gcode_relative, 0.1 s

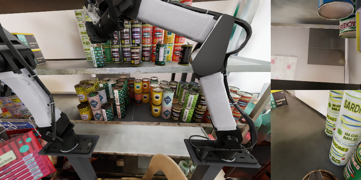R 227 218 411, 58 74 -33, 79 -61 2, 0. L 110 578 219, 83 -4 -55, 2 100 -4, 92. Camera -245 -5 407, 89 8 -46, 7 -100 -3

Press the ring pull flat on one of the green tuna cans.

T1 G91 G1 X-0.9 Y0.5 Z-3.0 A-1.3 B0.8 C0.3 S0.0
